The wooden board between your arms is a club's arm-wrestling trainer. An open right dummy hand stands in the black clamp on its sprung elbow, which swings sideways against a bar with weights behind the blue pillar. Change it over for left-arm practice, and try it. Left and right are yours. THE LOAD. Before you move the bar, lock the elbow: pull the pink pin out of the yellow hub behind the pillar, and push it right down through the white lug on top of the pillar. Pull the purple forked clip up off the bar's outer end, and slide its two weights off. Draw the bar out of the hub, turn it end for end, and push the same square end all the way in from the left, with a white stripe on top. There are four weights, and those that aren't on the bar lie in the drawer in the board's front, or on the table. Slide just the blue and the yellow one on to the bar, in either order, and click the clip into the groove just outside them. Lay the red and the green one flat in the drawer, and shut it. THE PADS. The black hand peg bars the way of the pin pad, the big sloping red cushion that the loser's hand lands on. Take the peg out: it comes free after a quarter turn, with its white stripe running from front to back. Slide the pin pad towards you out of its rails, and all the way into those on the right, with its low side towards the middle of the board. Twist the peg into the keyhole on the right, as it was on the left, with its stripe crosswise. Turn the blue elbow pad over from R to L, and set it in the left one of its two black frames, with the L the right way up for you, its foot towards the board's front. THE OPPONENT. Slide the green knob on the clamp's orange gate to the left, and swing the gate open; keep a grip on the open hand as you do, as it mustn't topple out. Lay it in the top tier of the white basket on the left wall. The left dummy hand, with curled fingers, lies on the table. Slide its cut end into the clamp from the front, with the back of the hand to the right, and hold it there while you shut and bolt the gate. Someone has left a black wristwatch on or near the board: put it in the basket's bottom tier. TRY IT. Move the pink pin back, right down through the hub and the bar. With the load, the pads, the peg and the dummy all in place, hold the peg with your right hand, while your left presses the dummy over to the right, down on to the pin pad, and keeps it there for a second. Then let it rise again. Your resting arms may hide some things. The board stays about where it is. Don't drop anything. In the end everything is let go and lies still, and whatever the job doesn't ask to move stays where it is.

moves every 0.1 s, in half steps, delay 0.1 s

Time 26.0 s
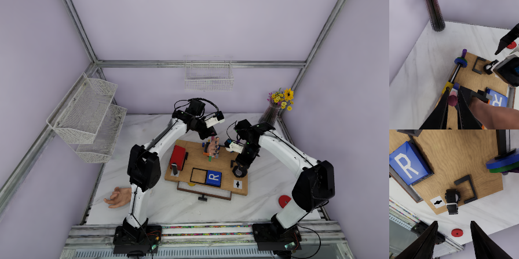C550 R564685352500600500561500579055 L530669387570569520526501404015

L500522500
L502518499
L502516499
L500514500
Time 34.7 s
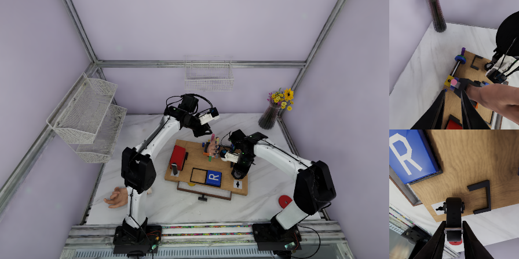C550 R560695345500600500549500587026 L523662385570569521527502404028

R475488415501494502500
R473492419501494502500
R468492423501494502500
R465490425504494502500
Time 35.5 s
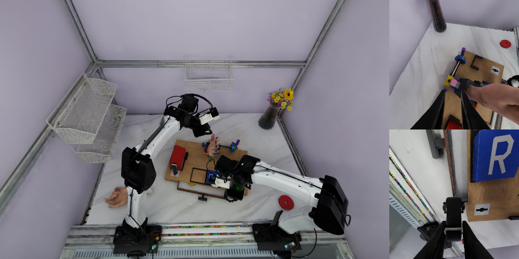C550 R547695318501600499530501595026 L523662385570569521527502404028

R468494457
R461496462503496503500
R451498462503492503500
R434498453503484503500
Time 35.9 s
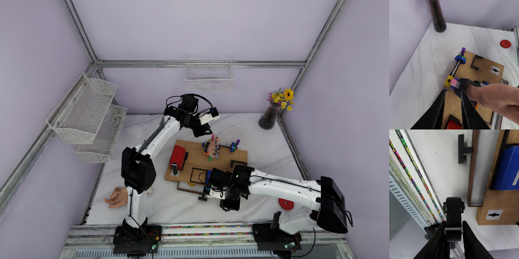C550 R541696308502600499523500597026 L523662385570569521527502404028

R442492467503490507500
R433488477503488510500
R426488478502486509500
R409490473502478509500
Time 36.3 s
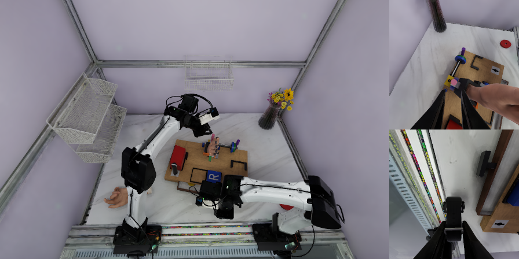C550 R534697302504600500512500599026 L523662385570569521527502404028

R401494480501472507500
R401494495501470507500
R404494506501470507500
R410494522501468507500
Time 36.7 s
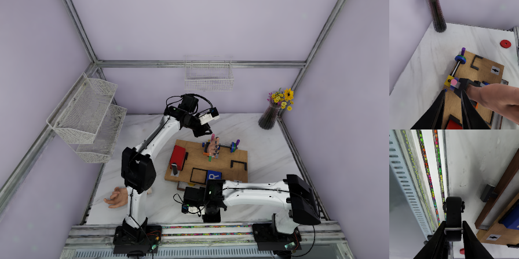C550 R519698299503600500498500600026 L523662385570569521527502404028

R416492532501466507500
R417492544499466506500
R427494556500468503500
R441494566500472503500
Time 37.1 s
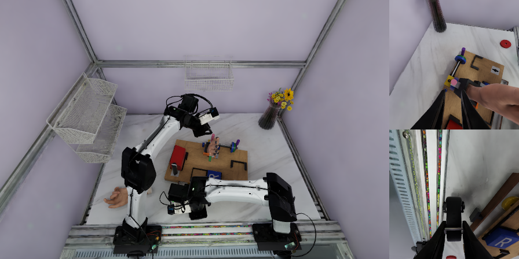C550 R505700303501600500482500598026 L523662385570569521527502404028

R455496562500476500500
R469494548500480500500
R480504529500484500500
R490514516500490500500
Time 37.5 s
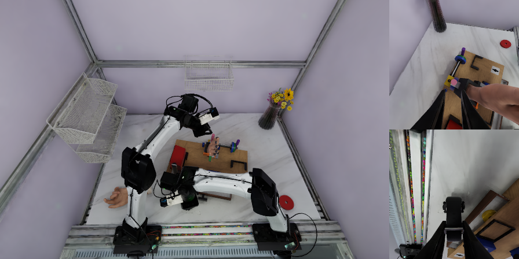C550 R497701312500600501472499596026 L523662385570569521527502404028

R493520511500494500500
R492520512
R493522513
R494518512
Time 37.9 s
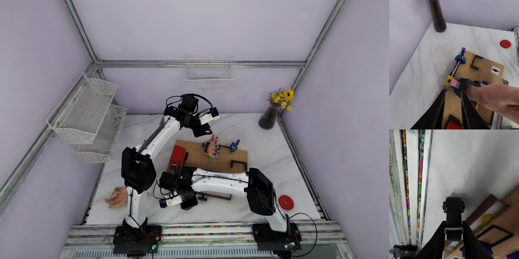C550 R496704313501600500468500595026 L523662385570569521527502404028

R496518511
R498518510
R499520508
R496516508
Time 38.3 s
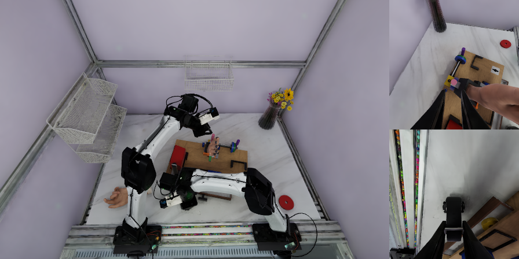C550 R496706313501600500468500595026 L523662385570569521527502404028

R495510509
R496508508
R496506508
R499506508
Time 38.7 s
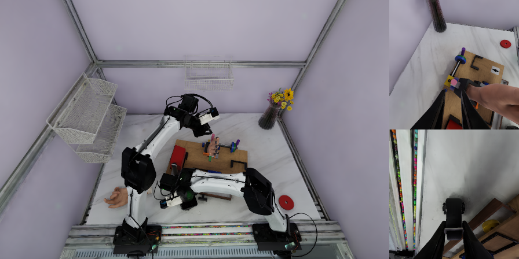C550 R496707313501600501468500595026 L523662385570569521527502404028

R499504508
R499502506
hold
hold
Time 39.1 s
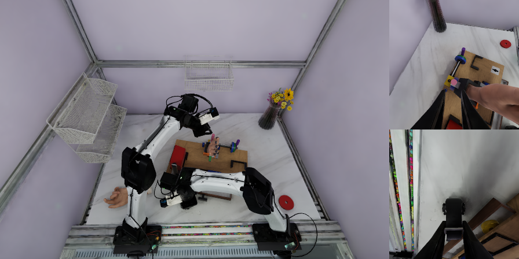C550 R496708314500600501469499595026 L523662385570569521527502404028

hold
R499500498498498501522 L476502480498500504500
R499500498498498501522 L451504462496500511500
R499500498498498501514 L430508446494498515500
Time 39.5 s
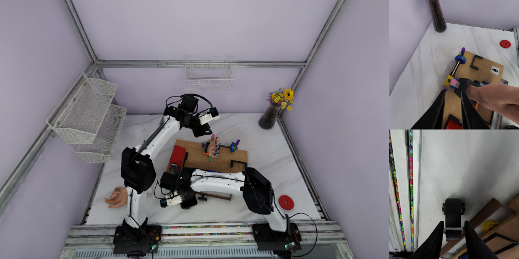C550 R496708314500600501468499595041 L522661384570569520527502404028

L442512460496498514500
R506470498 L442524460494498518506
R510440497498502501500 L442538454490500523506
R512412496 L429548441486500527500
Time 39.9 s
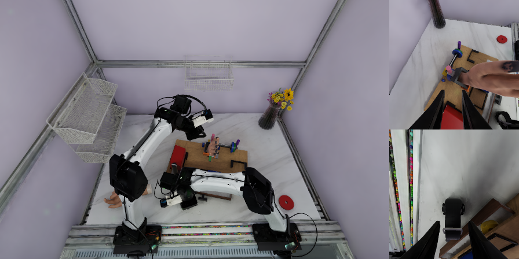C550 R496708314501600500468500595048 L514658377566572521528503404032

R506416498 L442538454489500522500
R533420496500510513495 L444536450492500522500
R563428492498516517495 L445540442490500523500
R583426492498522523500 L438550430487498529500
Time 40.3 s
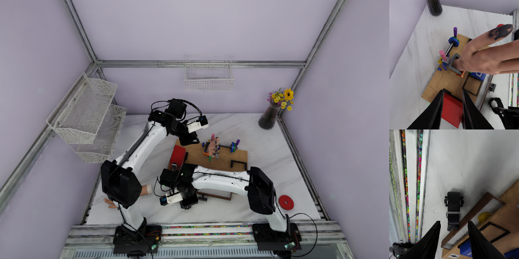C550 R496702314501600500468500595046 L507660370560577519528502404034

R550434498500518526500 L452542447489498524500
R542446497501520527495 L456544446489498524507
R547462495500522528495 L456550440489498527507
R569468493498526530500 L449558425484498531500
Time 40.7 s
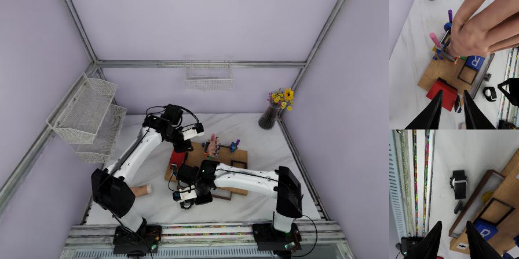C550 R511694314493600500477499597040 L499663360552584518530502405038

R546462499501520527500 L461546439487500526500
R540460501502520532495 L467546437487500526500
R543470499501522533495 L469556433487498529505
R569480496500526531500 L466566417482496532505
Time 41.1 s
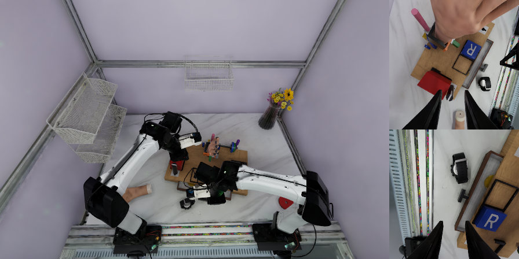C550 R522691313483599501488497599035 L494667351543589515529502404041

R547474498500520526500 L470552437486496527500
R540474498501520530495 L474550439486494527500
R544486497501520530495 L478556435487492529500
R569496496498524530500 L480568418484492534500
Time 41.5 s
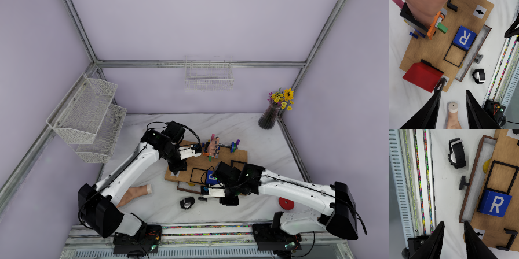C550 R534690312474596503499497600031 L492672341533594512529502404045

R546486496500518526500 L481556438487492529500
R540488498501518527495 L484554446489490527507
R546502496500518528495 L492558442488490530507
R562512494500520528500 L494566433487490531500
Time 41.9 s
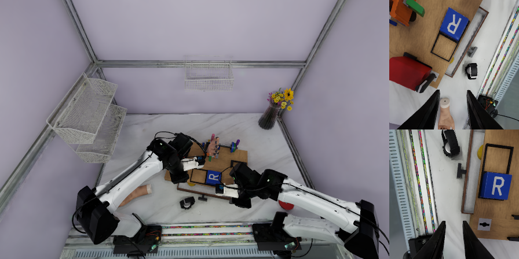C550 R545691312465593506511498599026 L492678331523597508529501404049

R545500495502514524500 L494556445489490527500
R513490494502502519500 L492552458490488526500
R495488494502496512500 L494548467493488523500
R492494493501494507500 L494550467490490523500
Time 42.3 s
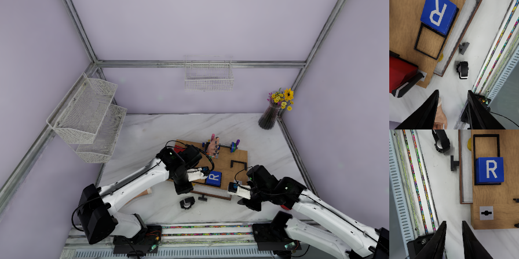C550 R553692312456589511521499598025 L495683322515599504529500404051

R495494497501496507500 L495550468490492523500
R495494497501498507500 L494546477492492522500
R494494499 L492544481494492521500
R494494499 L489542483494494518500
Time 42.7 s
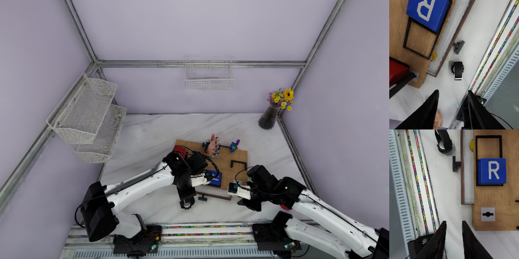C550 R553692311455589509520500598025 L497686318510599502531499405051

R496496501 L489542483494494518500
R497496503 L489540483494496518500
R497498503 L492540484495496519500
R497496503 L487536487494496518500
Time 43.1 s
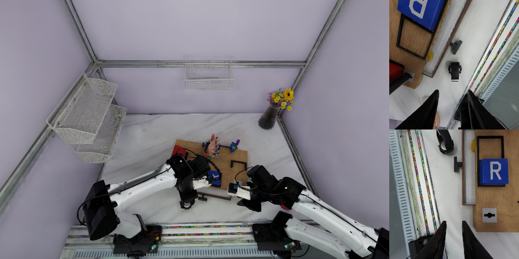C550 R552692311454588508519501598025 L498688316508600502532499405051

L484534493495496517500
L482530497497496515500
L481530495497498515500
L481530495497498515500
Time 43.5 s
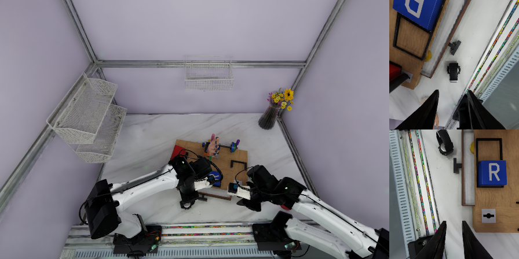C550 R552692311453588509519500598025 L498689315507600501533499406051

L481530495495500517500
L485524494496500514500
L490514498496500508500
L493504498
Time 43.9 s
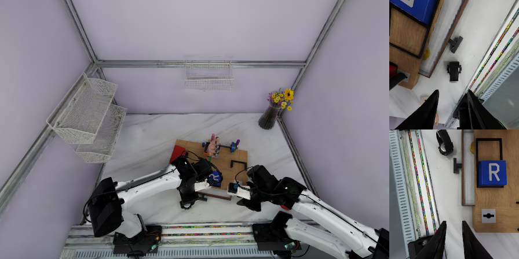C550 R552692311453588509519500598025 L497692315503600500533499406051

hold
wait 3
L497526500500504500500
L499546498500506500500
L502548499502508499500
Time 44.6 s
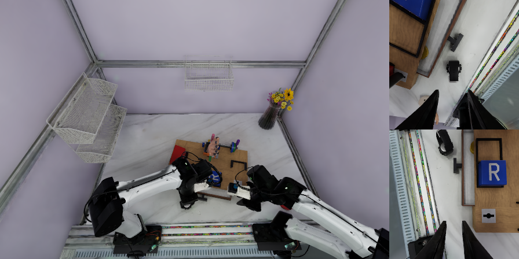C550 R552692311453588509520500598025 L496695314500600499533499406051

L511540507505508496495
L517534512505508493495
L517532512505508493500
L516526510503506495500
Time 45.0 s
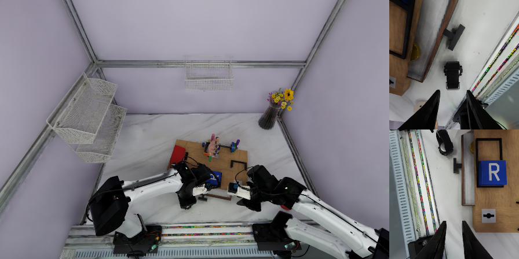C550 R552692311453588509520500598025 L494701313499600498532499405047

L513520510503506495500
L513518510503504495500
L512518508503504495500
L511520507502504496500
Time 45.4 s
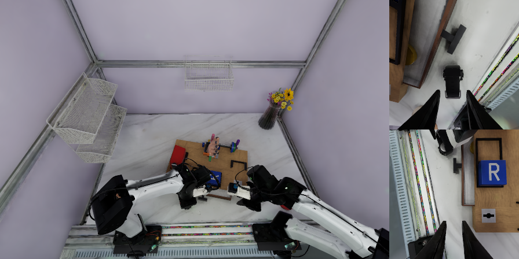C550 R552692311454588509520500598025 L495705314499600499531499405047

L511520507502504496500
L511514507502504496500
L511506507502504496500
L511502507502504496500
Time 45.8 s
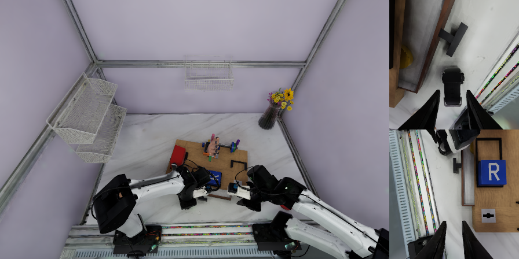C550 R552692311454588509520500598025 L495708314499600499530499405047

L509502505
L508502504
L508500504
L507500502
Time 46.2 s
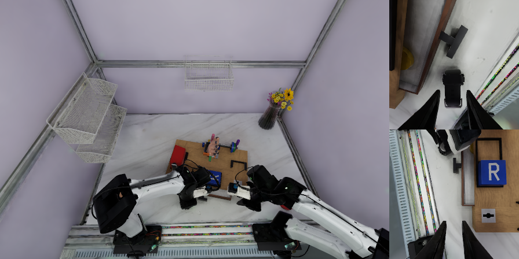C550 R552692311454588509520500598025 L496708314500600499530499405047

L504500502
hold
hold
hold
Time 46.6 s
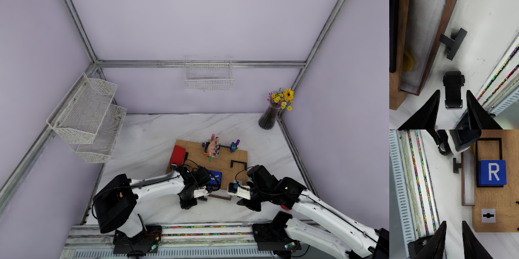C550 R552692311454588509520500598025 L496708314501600500529500404047

L502500499500500500495
L502500499500500500495
L500500500500500500490
L500498500500498500490
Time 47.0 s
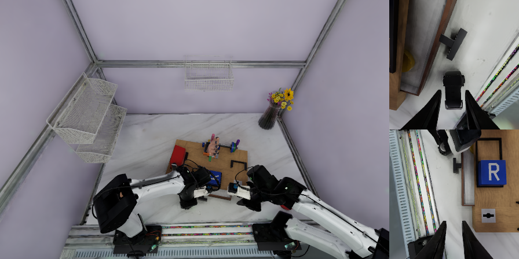C550 R552692311454588509520500598025 L496708314501600500529500404041

L500498500500498500490
L500498500500500500490
L500498500500500500490
L500500500500500500490
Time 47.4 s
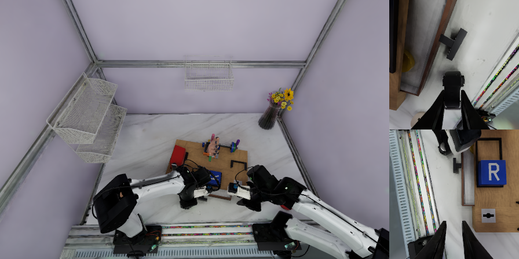C550 R552692311454588509520500598025 L496708314501600500529500404027

L500498500500500500495
L500498500500498500495
L500500500500500500495
L500500500500500500505
